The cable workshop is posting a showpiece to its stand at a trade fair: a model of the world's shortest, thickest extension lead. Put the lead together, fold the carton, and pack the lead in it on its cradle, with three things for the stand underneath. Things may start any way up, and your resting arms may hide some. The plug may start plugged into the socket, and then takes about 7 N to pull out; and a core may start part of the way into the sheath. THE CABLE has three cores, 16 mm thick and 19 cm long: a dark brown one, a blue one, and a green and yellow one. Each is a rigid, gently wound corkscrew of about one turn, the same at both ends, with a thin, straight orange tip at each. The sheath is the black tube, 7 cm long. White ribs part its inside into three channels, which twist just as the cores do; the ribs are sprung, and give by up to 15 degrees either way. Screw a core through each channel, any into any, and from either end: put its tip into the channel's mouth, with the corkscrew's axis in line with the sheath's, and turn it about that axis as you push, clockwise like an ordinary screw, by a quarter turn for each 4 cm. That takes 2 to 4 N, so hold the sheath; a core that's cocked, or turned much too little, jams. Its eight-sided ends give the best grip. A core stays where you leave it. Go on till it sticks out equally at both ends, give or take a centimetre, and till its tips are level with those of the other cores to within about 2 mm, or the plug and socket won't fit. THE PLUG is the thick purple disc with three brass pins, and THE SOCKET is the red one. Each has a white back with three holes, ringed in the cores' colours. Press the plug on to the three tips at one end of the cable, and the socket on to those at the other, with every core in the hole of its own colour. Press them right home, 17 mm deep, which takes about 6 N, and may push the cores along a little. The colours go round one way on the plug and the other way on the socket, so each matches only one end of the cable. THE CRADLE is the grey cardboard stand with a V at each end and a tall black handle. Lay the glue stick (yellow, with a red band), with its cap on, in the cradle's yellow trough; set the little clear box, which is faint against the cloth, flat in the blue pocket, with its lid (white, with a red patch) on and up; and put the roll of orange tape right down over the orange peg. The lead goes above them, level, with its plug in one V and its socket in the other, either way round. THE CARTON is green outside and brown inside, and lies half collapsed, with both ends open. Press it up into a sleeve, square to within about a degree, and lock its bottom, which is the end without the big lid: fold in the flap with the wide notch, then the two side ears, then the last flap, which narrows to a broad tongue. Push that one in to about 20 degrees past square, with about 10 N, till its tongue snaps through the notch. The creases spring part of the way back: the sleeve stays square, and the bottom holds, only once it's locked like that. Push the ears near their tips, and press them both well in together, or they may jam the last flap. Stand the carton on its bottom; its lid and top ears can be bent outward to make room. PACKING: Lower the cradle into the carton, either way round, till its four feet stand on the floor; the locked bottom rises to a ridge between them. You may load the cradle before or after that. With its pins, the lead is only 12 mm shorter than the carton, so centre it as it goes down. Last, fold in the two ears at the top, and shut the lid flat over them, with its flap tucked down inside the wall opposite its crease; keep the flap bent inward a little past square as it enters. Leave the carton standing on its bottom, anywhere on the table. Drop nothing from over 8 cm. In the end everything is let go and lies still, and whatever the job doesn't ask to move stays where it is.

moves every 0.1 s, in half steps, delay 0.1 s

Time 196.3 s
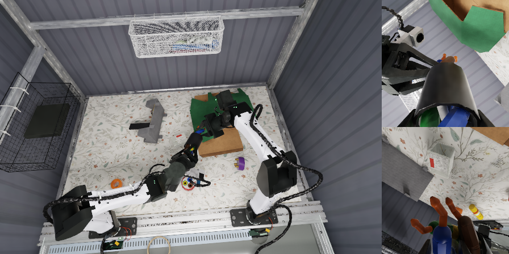C560 R504695358433575504539540417027 L497693341540524588438578507057

R507488526508512500500 L494490502
R507490526508512500500 L494490502
R507490526508512500500 L494492502
R507490524508510500500 L494492502
R507492524506510500500 L494492502
R507492524506510500500 L494492502
R507492524506510500500 L496492502
R507492524508510500500 L494492502
R507492524508510500500 L494492502
R507492524506510500500 L496492500
R507494522506510498500 L496492500
R509494522506510498500 L496494500
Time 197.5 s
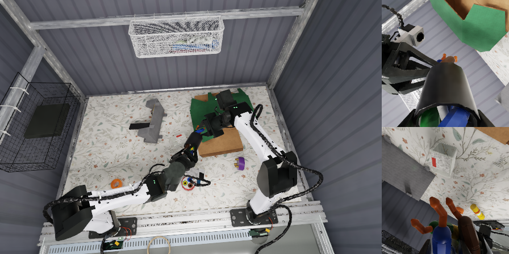C560 R504694358433574505538540417027 L497692341540524589438578507057

R509494522506510498500 L496494500
R509494522506510498500 L496494500
R509494522506510498500 L496494500
R509494522506510498500 L496494500
R509494522506510498500 L496494500
R509494522506510498500 L496494500
R509494520506508498500 L496494500
R507496518506506498500 L496496500
R505498514506504498500 L496498498
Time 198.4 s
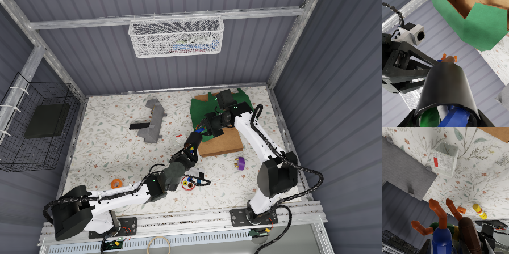C560 R504694359433574506536541416027 L497692341539523589439579507057

R505500512506504498500
R505500512506502496500 L496502498
R505500510506502496500 L496502498
R505502510504502496500 L496504498
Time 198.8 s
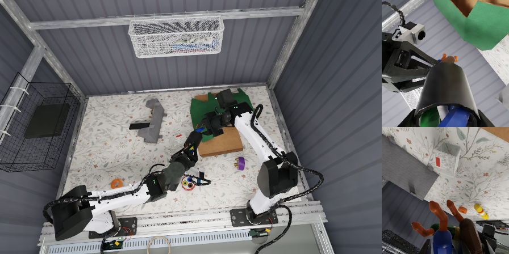C560 R504693359432573507536541416027 L497691341539522589440579507057

R505502510504502496500 L496504498
R507502510504502496500 L496504498
R507502510504502496500 L496504498
R511502515502502498500 L496504498
R515504517500500500500 L496504498
R515504517 L496504498
R517508519 L496508498498500506490
R517514517 L498514498496500508490
R515516517498498500500 L498516498496500508490
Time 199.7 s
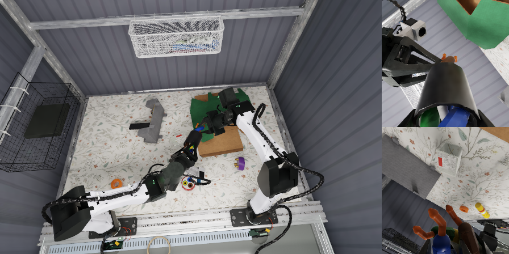C560 R506692360432572508535542416027 L497689341539520590441580508057

R511516517 L498518498496500508490
R507514514 L500518498496500508490
R503512514504498498500 L500518498496502508490
R503514512 L502518496496502508490
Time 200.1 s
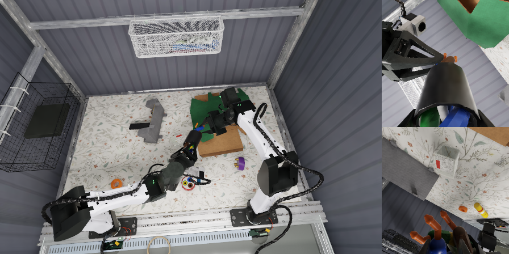C560 R507693360432573506535540415027 L496689341539520590441580508057

R503514512 L502518496496502508490
R503514512 L502518496496502508490
R503514512 L502518496496502508490
R503514512 L502518498496502508490
R503514512 L502518498496502508490
R503514510 L502518496496502508490
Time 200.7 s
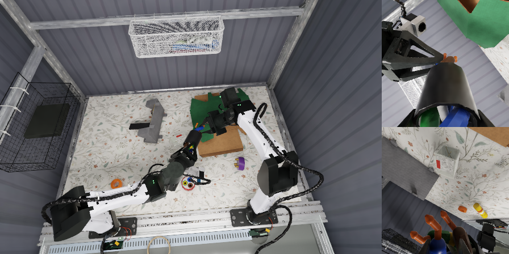C560 R507693361431573507536541416027 L496689341539520590441580508057

R503512510 L502518496496502508490
R502508506 L502518496496502508490
R502504506 L502518496496502508490
R502504504 L502518496496502508490
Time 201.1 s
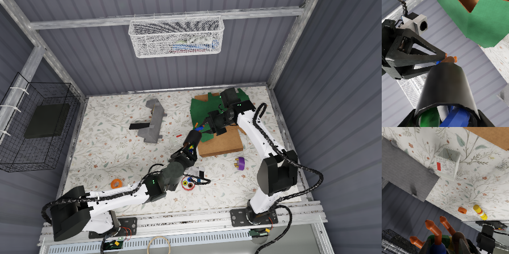C560 R507694361432573507536542417027 L496689341539520590441580508057

R502504504 L502518496496502508490
R502504504 L502516496496502506490
R502504504 L504514498496502504490
R502504504 L504510498
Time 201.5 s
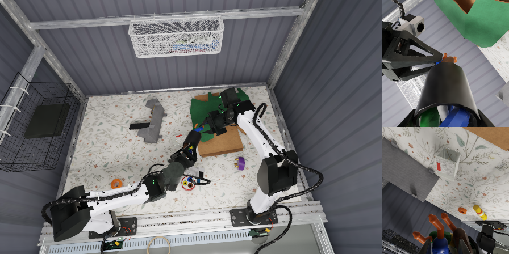C560 R507694361432573507536542417027 L496690341538522590439579507057

R502502504 L504506498
R502502504 L504506498
R502500504 L506506498
R502500504 L506506498
R502500504 L506504498
R502500504 L506504498
L506504498
L506504498
L506504498
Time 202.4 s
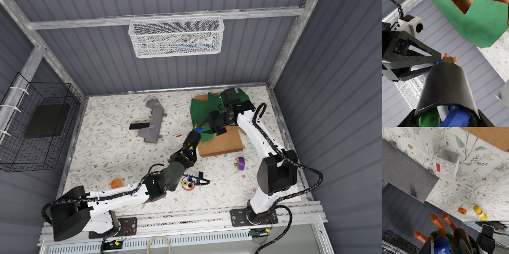C560 R507695362432573507536541416027 L496691341538522590438579506057

L506504498
L504504498
L504504500
L504502500
L504502500
R494498502 L504502498
R488498503502502498500 L506502498
R482498505 L506502498
R484498503 L504502500
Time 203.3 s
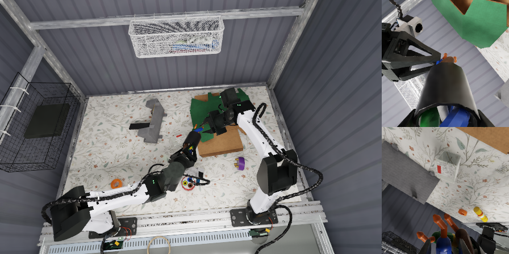C560 R508695363433573508535542416027 L496691341538523590438578506057

R486496501 L504502500
R490494497 L504502500
R492494494500498502500 L504502500
R492494494 L504502500
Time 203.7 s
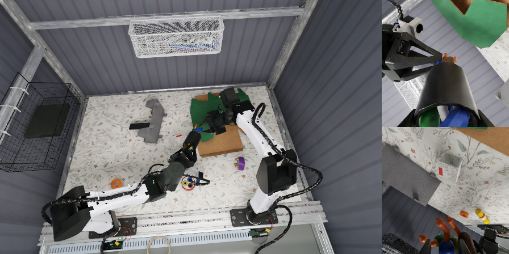C560 R507695363433574509535542416027 L496691341538523590439579506057

R490494493 L506502498
R490494493 L506502498
R492494494 L504502498
R492494494 L504502500
R492494494 L504502500
R492494494 L504502500
R490494493 L504502498
R492494494 L506502498
R492494494 L504502500
R492494494 L504502500
R492494494 L504502500
R494494496 L504502498
R494494496 L504502500
R494494496 L504502500
R494494496 L504502500
R494494496 L504502500
R494494496 L504502500
R494494496 L504502500
R494494496 L504502500
R496494498
R498494498
R498494498
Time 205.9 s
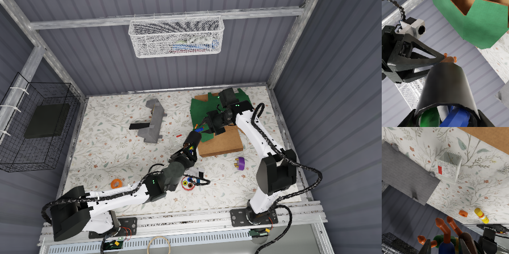C560 R506695362433574508536542416027 L496691341538522590439579506057

R498494498 L502504500
R498494498 L500504500
R498494498 L500504500
R498494498 L500504500
R500494498 L500504500
R500494498 L500504500
R500494498 L500504500
R500494500 L500504500
R500494500500500502473 L500504500
R500494500500500500473 L500504500
R500496500500500500487
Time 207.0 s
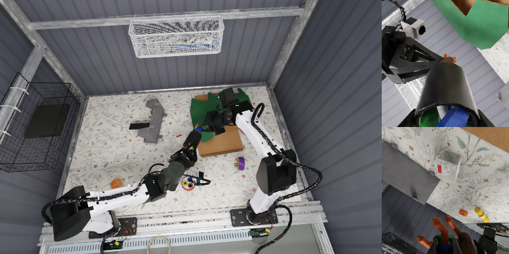C560 R506695362433574508535541416014 L496691341539523589439579506057

R500496500500500500487
R500494500502500500487
R500494500
R500496500
R500496500
R500496500
R500496500
R500496500
R500496500
R500496500
R500496500
R500496500
R500496500
R500496500
R500496500
R493494484492494496490 L500504504
R486494467482490493490 L499506510500498504490
R486492465479488487490 L499506512
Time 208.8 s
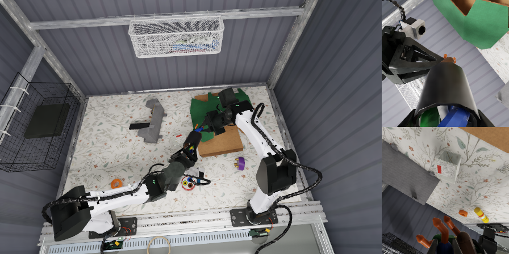C560 R506694362435575508537541416014 L496690341539522590440580507057

R484498461473486485490 L499512512500500508490
R484504455467486482490 L499518512499500512490
R485506447463486482490 L499522514499502514490
R487504445463486482490 L499522514499502514490
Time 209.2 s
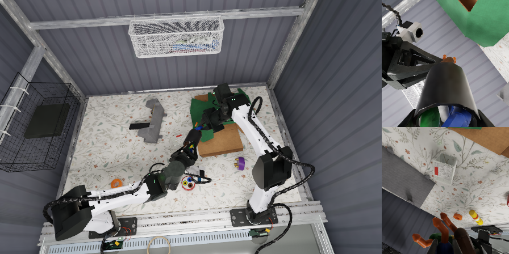C560 R505693362443582503544534417014 L496689343537520591440579507057

R487502443461486482490 L501520512499502514490
R487502441461486482490 L501522512499504514490
R489504439461488480490 L503522512497504514490
R487504443463488482490 L503524512497504514490
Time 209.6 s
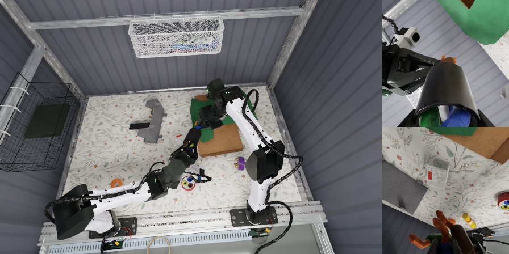C560 R504692363453588498550525417014 L496689344536520591438578508057

R487504449465490482490 L505524510497504514490
R487504447467492488490 L504524508497506512490
R489506445468494494490 L504522504497506512490
R497510452472496497490 L506520500495506510490
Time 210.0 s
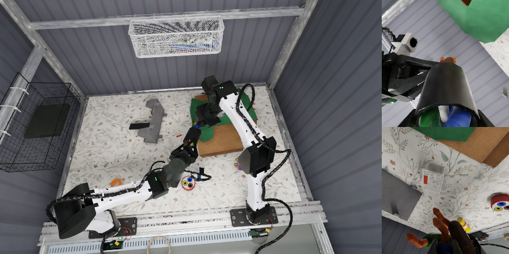C560 R504692364461592495554519418014 L496690345536520591436577508057

R502512460474498495490 L506518498496506508490
R504512464476500495490 L506518498496506508490
R504514470478500495490 L506518496498506508490
R503516476482500495490 L504516496498506508490
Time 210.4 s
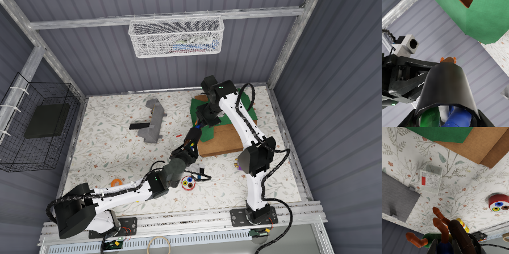C560 R505692363462592494554517418014 L497690345537520591436577509057

R505516482484502495490 L504516496498504508490
R505518488486502495490 L504514496498504508490
R506518494488502493490 L504514494498506508490
R508520496488502493490 L504514494498504508490
R506520494488502493490 L504514494498504508490
R506520496490502495490 L502514496498504508490
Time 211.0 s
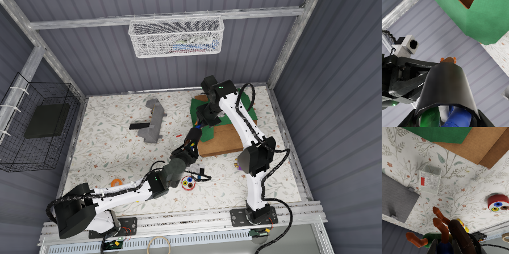C560 R505692363462592494554517417014 L497690345537520591436577509057

R506520496490502495490 L502514498498504508490
R506520494488502495490 L502514498498504508490
R506520492488502493490 L502514496498504508490
R506520492488502493490 L502514496498504508490
R506520494488502495490 L502514496498504508490
R506520494488502495490 L502514496498504508490
R506520494488502495490 L502514496498504508490
R506520494488502495490 L502514496498504506490
R506520494488502495490 L502512496498504506490
R506518494488502495490 L502512496498502506490
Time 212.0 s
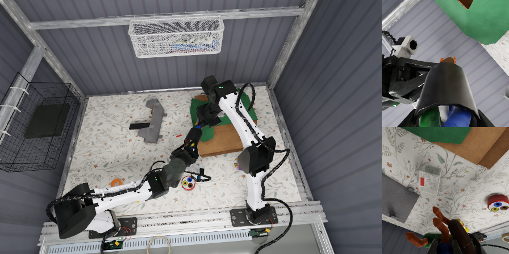C560 R505693363463593494554516417014 L497690345537520591436576509057

R504518496490502495490 L502512498
R504512496492502496490 L500508498
R504508496494502498490
R504506498
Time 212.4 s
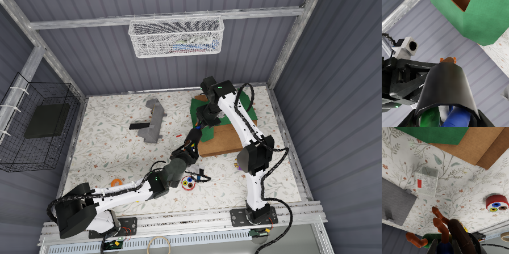C560 R505694363464593492554514417014 L497691345537522590434574509057

R504506496
R504506498
R504506498
R504506498
R504506496
R504506496
R504504496
R502504496
R502504496
R508476502504502504540
R514450507513502511540
R522426509523498517536
R534412510533496518509 L498490504
R536438496535482514505 L500490500494492492490
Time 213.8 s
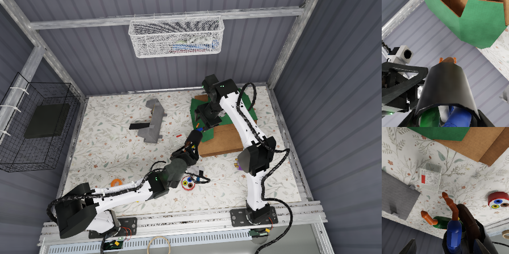C560 R506688363459591496553520417060 L497693344538525589432573509057

R531472484534468510500 L502492496487486489490
R521510473530458506500 L503500490477480487490
R517530481530452504500 L503498490471472484490
R517532487534450504500 L497500488467468482490
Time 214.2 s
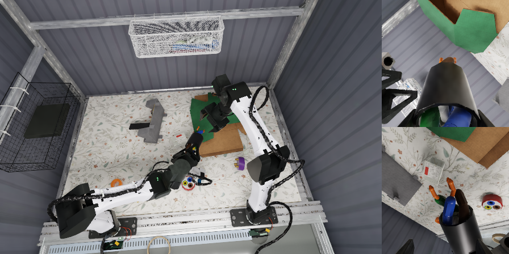C560 R511687358455589499563531429060 L499695341536533587434575499057

R517522489540450506500 L489508487463464484490
R519518487542450508500 L481510483463462486490
R517516485542448508500 L479510483463460488490
R517518485542448508500 L479510477461460488490
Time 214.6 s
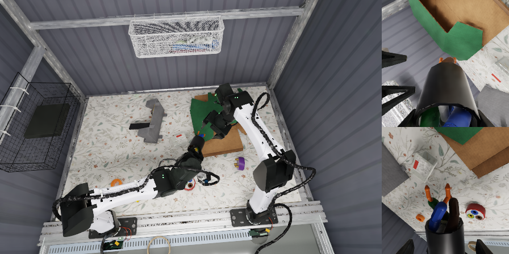C560 R514692353453588500577540450060 L501696338528548583440577476057

R517522485540448506500 L481510473459462488490
R517524483540448506500 L477510471457460488490
R517524483540448506500 L477510471456460490490
R515524483540448506500 L476512469456460492490
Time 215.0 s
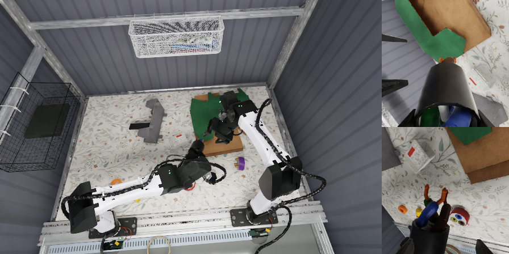C560 R517697348451587500585547475060 L501696334520562575452573452057

R515524483540448508500 L472514466454458494490
R515524483540448508500 L468516466454458496490
R517524481538448508500 L466514466454458498490
R515524481538448506500 L462514466454458500490
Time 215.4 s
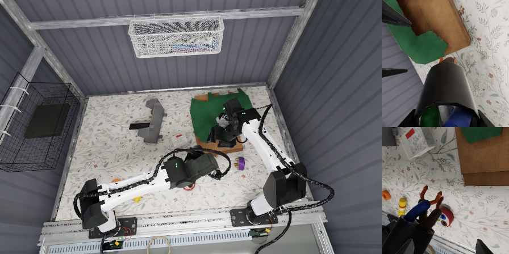C560 R520701343449586500586551502060 L501697329513577563466563430057

R515524481538448506500 L462514466454458500490
R515526479538448506500 L458516466454458502490
R515526479538448508500 L456516466454458506490
R515526477538448508500 L456514462452460507490
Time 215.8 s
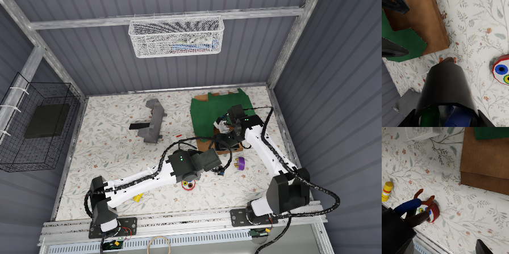C560 R523706339447585499581551529060 L500698325508588546482547413057

R513526477538448508500 L458512458450462507490
R513526477538448508500 L456512456448464507490
R513526477536448506500 L452510453445466509490
R515528475536448506500 L453506449443470509490
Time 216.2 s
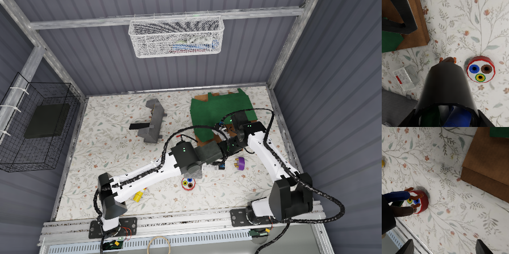C560 R526710334446584498570547554060 L499698320506596526498526403057

R515530473536448506500 L451502447441474509490
R516530471534450508500 L454510454454482508490
R513528475532452508500 L460516462466488506490
R509522480526462505500 L466520468478494507490
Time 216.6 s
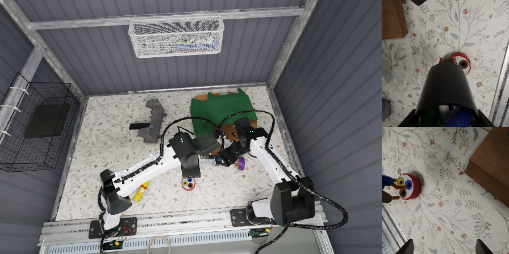C560 R529715330445583497555539574060 L497699316506600507507506400057

R507518482522466505500 L469516474483496509490
R507516482518472505500 L471504482492496506490
R507516482516476505500 L473496489494496504490
R507516482514480505500 L471496488496496506490
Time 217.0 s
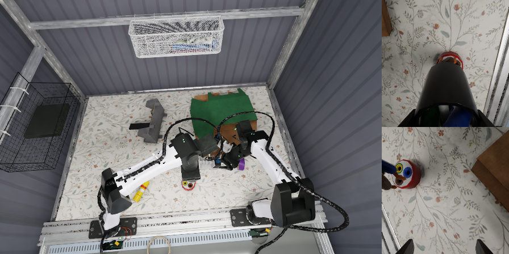C560 R530717329445583496543533584060 L497703315505600502507502400057

R505514482512482505500 L469490488496496506490
R505514484510482505500 L469486488496496506490
R505510486508488504500 L467486486496498508490
R503508488504492504500 L467486486496498508490
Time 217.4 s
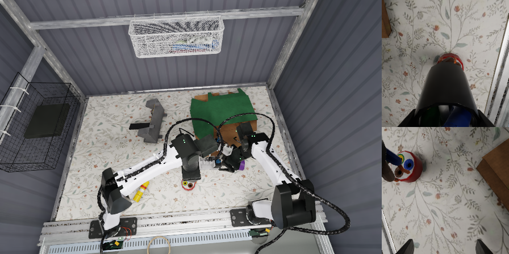C560 R531719327444583496536529589060 L497703315505600502508502400057

R503508488500496502500 L465488486495498510490
R505510488496496500500 L463490486495498512490
R505510488 L463490486495498512490
R505510488 L463490486495498512490
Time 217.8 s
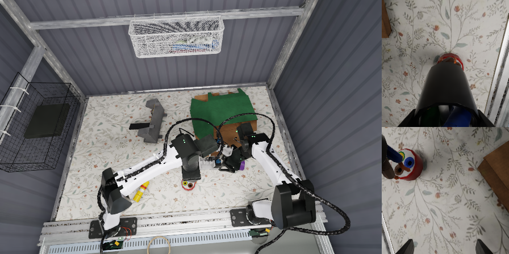C560 R531719327444583496535528590060 L497703315505600502508502400057

R505510490 L463490486495498512490
R503510490 L463490486495498512490
R503510490 L467490488495498512490
R505510490 L470490490498498508490
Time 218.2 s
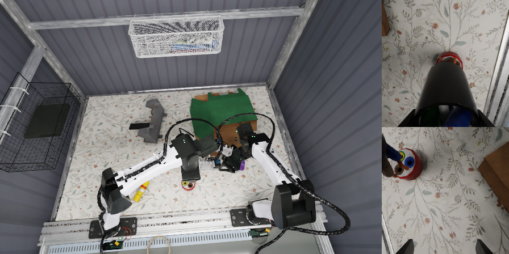C560 R531719327444583496534528590060 L495703314503600501508501400057

R505510490 L478490495
R505510490 L486492497
R503510490 L486494499
R503510490 L488498499
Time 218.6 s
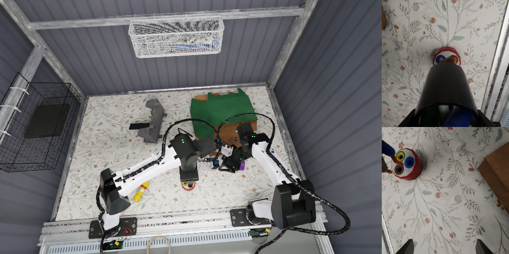C560 R531719327444583496534527590060 L494702313503600501508500400057

R503510490 L488500499
R503510490 L488500499
R503510490 L488498499
R503508490 L488500499
R502506492 L488500499
R502502496 L488498499
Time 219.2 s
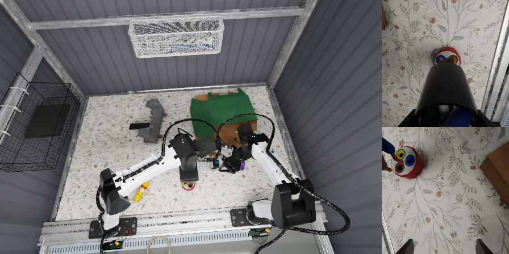C560 R531720327445583495534528590060 L494702313503600501508500400057

L488500499
R500502496 L488500499
R500502496 L488500499
L488500499
L488500499
L488498499
L492498500
L494496498
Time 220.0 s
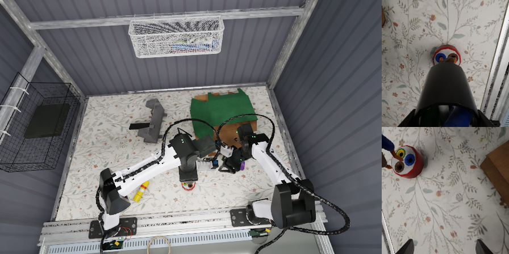C560 R531720326445583494534529590060 L493702313502600500508500400057

L496498498
hold
hold
hold
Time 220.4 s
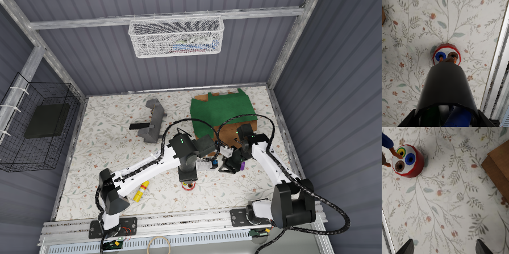C560 R531720326445583494534529589060 L493702313501600500508500400057

hold
L494500502
L488502503
L492506506
L498508506
L506510506
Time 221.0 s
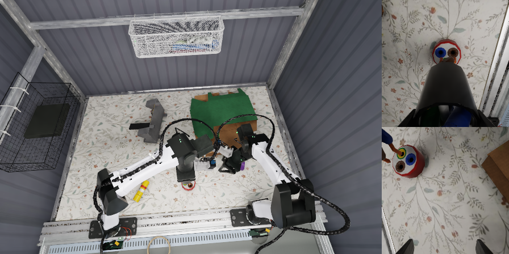C560 R531720326444583494534529589060 L491703313500600500510500400057

L508512504
L510512505
L510510505
L510510505
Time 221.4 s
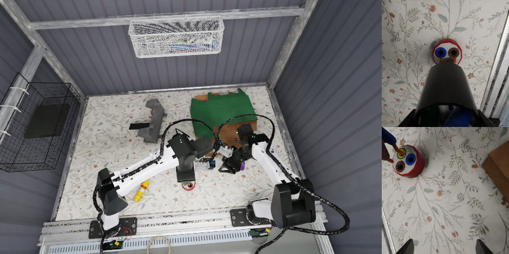C560 R531720326444583494534529589060 L490705313500600499510499400057

L510510505
L508510504
L510510505
L510510505
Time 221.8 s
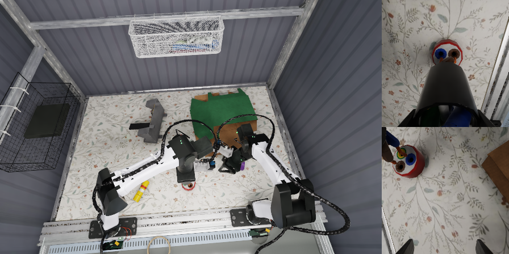C560 R531720326444583494534529589060 L490707313500600499510499400057

L510510505
L508512504
L508512502
L508516504
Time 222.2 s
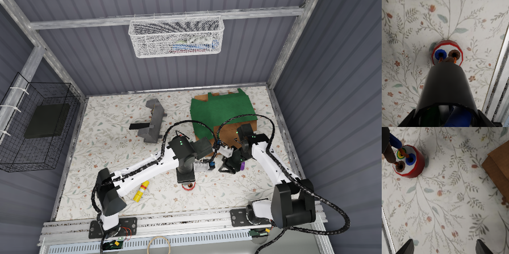C560 R531720326444583494534529589060 L490708313501600500510500400057

L508518504
L506522502500504502490
L504526502
L504528502498504504490
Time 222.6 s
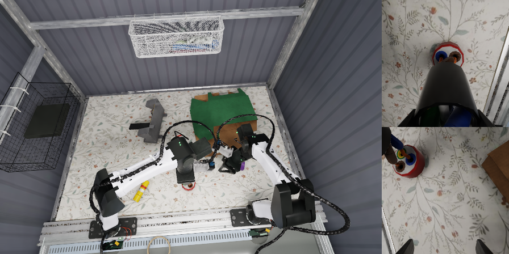C560 R531720326444583494534529589060 L491708313502600501510501400057

L504530500498504506490
L504530502496504506490
L504530502496504506490
L504530500496504506490
L504530500496504506490
L504530502496504506490
L502530502496504508490
L502530502498504508490
L504530502498504506490
L504530502496504506490
L504530500496504506490
L502530500496504508490
L504530500496504506490
L504530502496504506490
L502518500498502504490
L500506500500500502490
L504506500
L508504500
L510506501
L512506503
L512508503
L512512505
L512514501
L510518499
L508520500
L506524500
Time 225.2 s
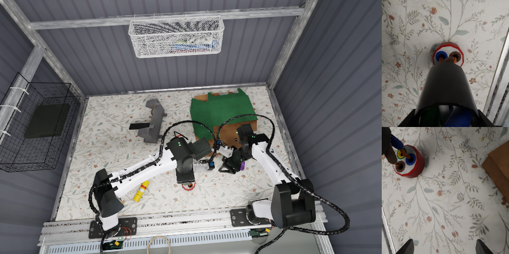C560 R531720326444583494534529589060 L490708313502600501510501401057

L504528500498502504490
L502532498496502506490
L504532498496502506490
L504532498496502508490
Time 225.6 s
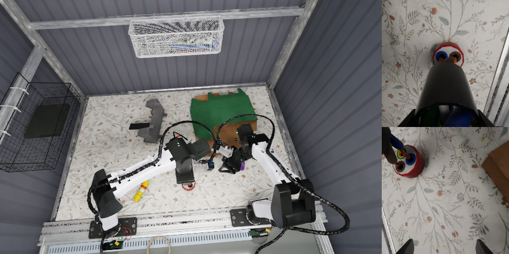C560 R531720326444583494534529589060 L490708313503600502510501401057

L504532498496502508490
L504532498496502508490
L504532498496502506490
L504532500496502506490
L504532498496502508490
L504532498496502508490
L504532498496502508490
L504532500496502508490
L504532500496502508490
L504532500496502506490
L506532500496502506490
L504532500496502506490
L504532498496502508490
R490498499490504503500 L506518500496504506490
R480498497480508509500 L508506500496504506490
R468500494465512512500 L510496503496504504490
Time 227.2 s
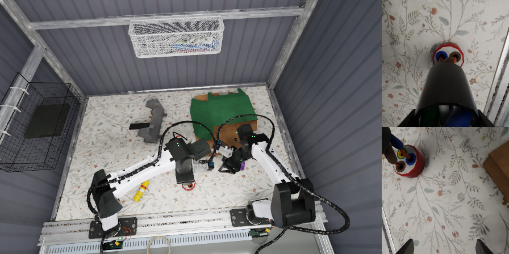C560 R531721326444582491534533588060 L490708313503600501510501401057

R460498494457516514500 L514488505496506504490
R458494496455518516500 L516496505496506504490
R454492494453518516500 L512508505496504504490
R454490492453520516500 L510520503496504506490
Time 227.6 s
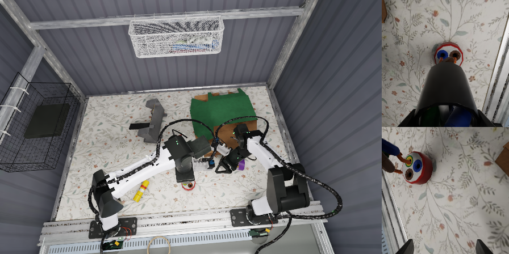C560 R526723324438575478539554574060 L491703313504600502510502400057

R452490491451520515500 L510522503496504506490
R452490491451520517500 L512520505496504504490
R454490494453518516500 L512520505496504504490
R464488496463514514500 L512520505496504504490
